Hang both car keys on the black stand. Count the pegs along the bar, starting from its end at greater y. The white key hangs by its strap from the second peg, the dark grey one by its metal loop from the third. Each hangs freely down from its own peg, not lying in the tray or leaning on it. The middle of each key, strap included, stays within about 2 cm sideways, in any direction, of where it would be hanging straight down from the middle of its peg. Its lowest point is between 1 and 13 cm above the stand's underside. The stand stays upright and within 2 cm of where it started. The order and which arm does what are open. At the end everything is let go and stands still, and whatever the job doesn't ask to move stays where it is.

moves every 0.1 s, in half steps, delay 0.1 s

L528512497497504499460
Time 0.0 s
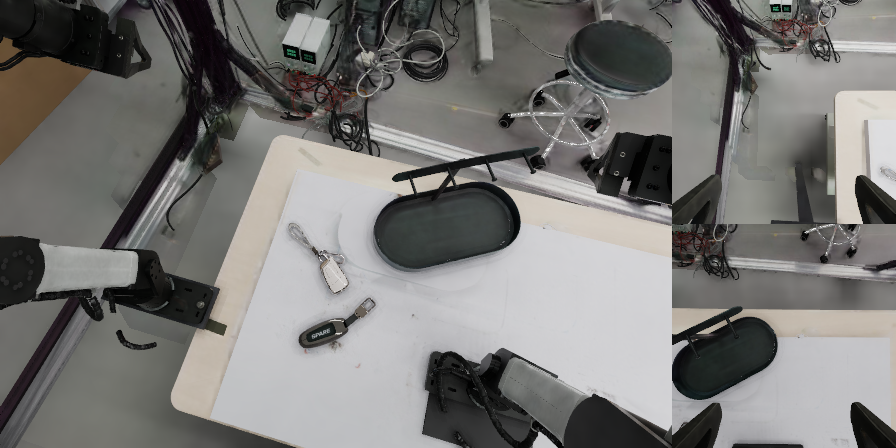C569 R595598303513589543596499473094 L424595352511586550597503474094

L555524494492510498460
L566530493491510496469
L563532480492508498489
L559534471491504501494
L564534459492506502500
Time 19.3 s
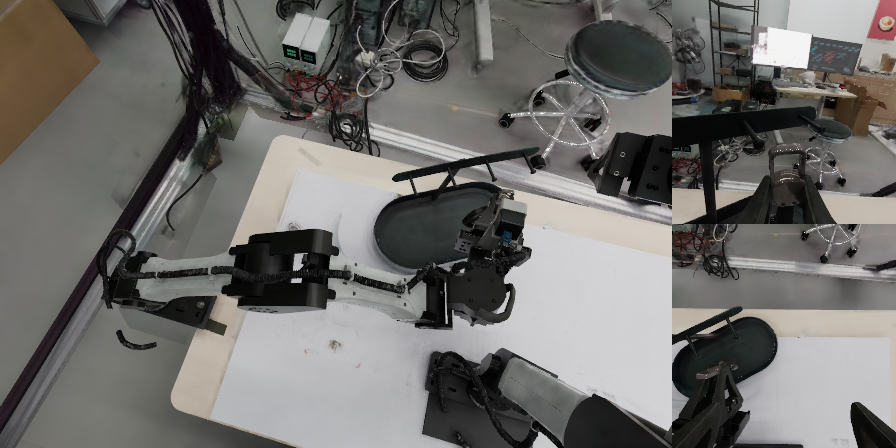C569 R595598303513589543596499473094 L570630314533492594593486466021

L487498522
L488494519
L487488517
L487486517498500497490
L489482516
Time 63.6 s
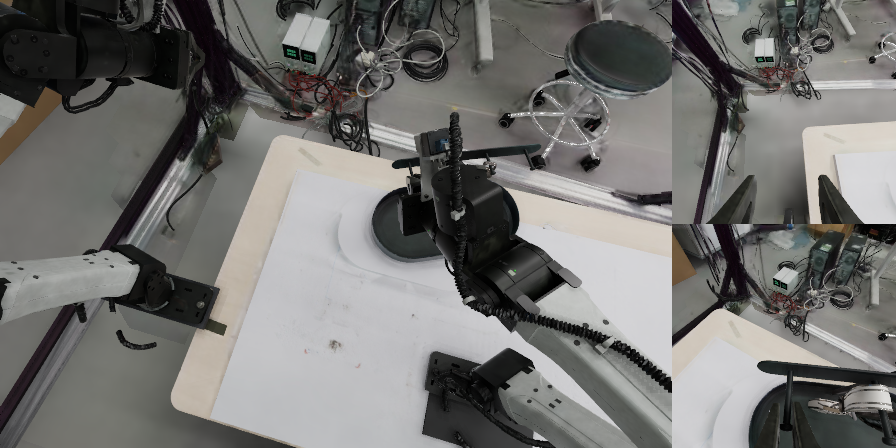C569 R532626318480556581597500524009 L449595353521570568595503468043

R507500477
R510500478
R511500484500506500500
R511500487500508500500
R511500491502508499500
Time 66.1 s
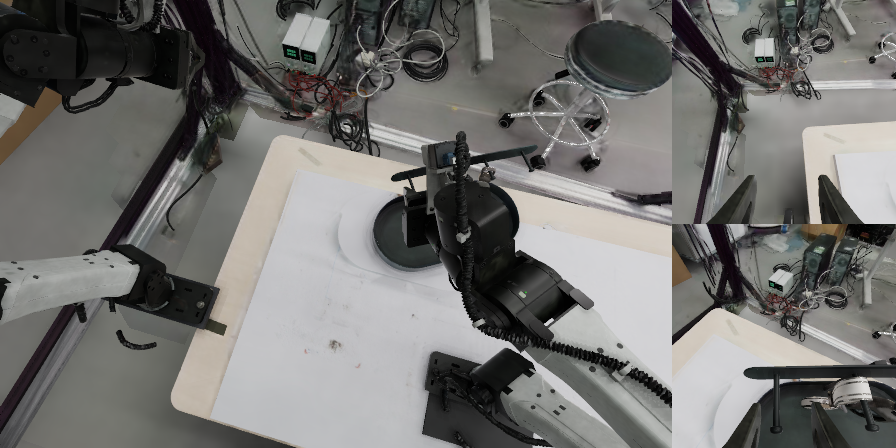C569 R534625314483554582598499521037 L449595353521570568595503468044

R493508481496492500500
R498508466496494500500
R514506447
R524506436
R532514441493500497500
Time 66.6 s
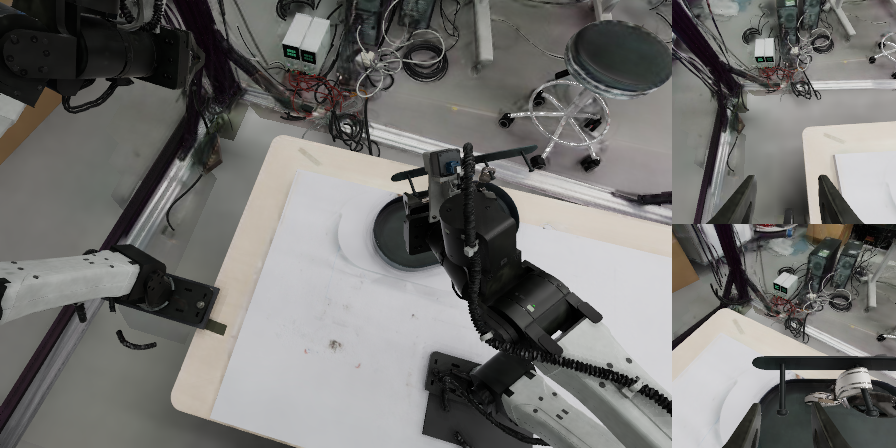C569 R534623309479551583597501524037 L449595353521570568595503468044

R539524453490502495500
R541530463486502492500
R540530469486502492500
R534526475486500492500
R525528475488498491500
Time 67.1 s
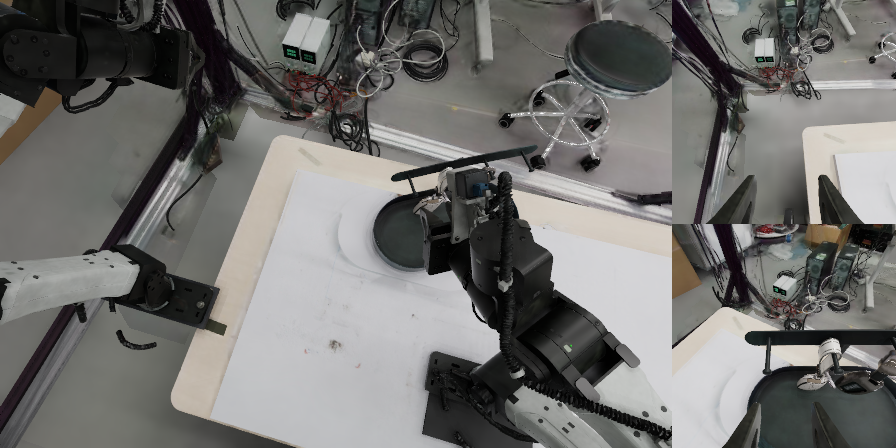C569 R540622303480550584598502522037 L449595353521570568595503468044

R520526476488496491500
R520526476489496493500
R521524478489496493500
R520524479489496493500
R512524481489494493500
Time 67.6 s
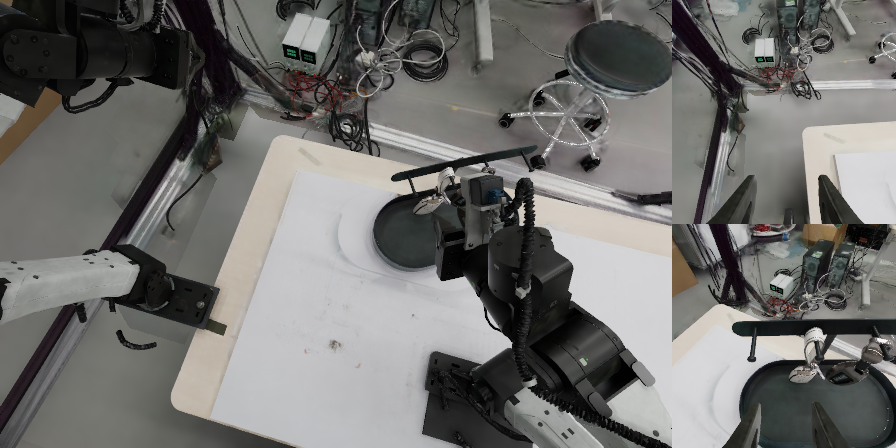C569 R544623301481551584598502521037 L449595353521570568595503468044

R507524484489494493500
R502522485489494493500
R503522486490496495500
R503520486490496495500
R503518489491496494500
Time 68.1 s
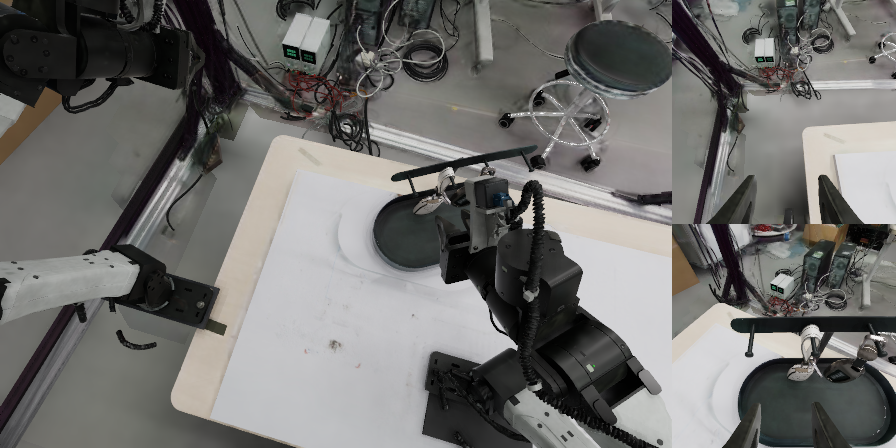C569 R545623301480551584597502523037 L449595353521570568595503468044

R503516489492498495500
R503510493495498496500
R502506496
hold
hold
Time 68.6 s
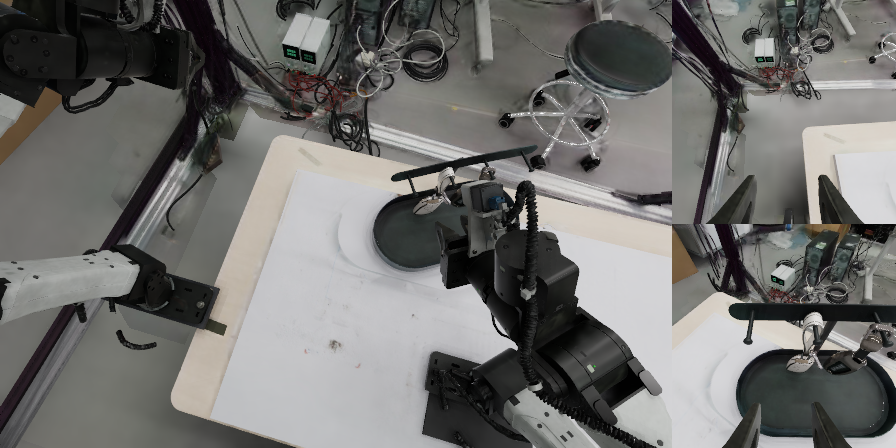C569 R545625299480555581597500524037 L449595353521570568595503468044

hold
hold
hold
hold
hold
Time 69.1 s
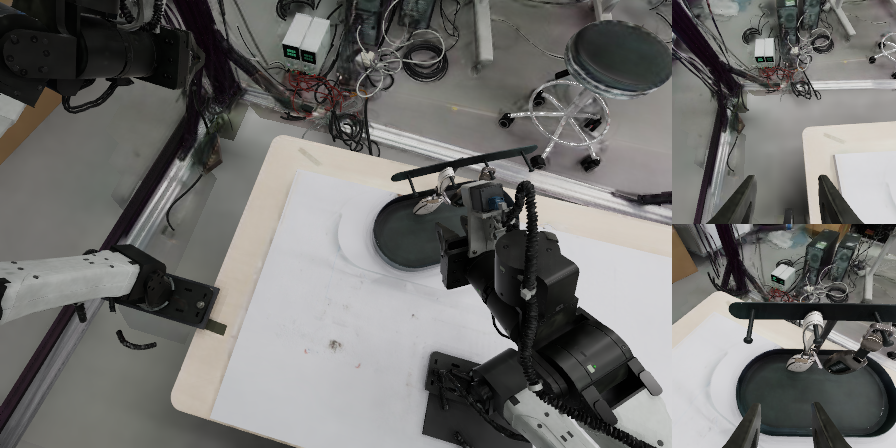C569 R545625299480555581597500524037 L449595353521570568595503468044

hold
hold
hold
hold
hold
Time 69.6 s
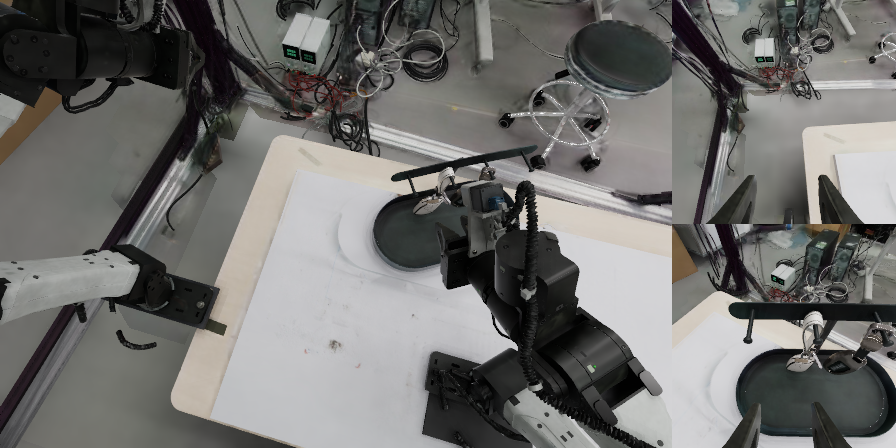C569 R545625299480555581597500524037 L449595353521570568595503468044

hold
hold
hold
hold
hold
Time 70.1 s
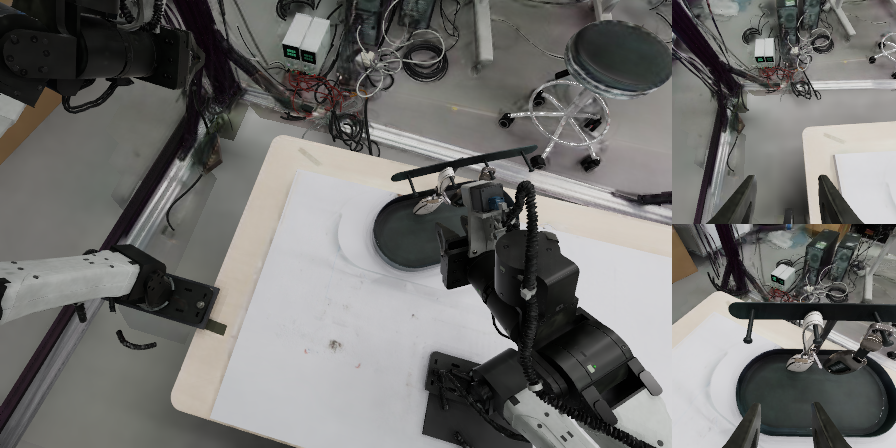C569 R545625299480555581597500524037 L449595353521570568595503468044

done
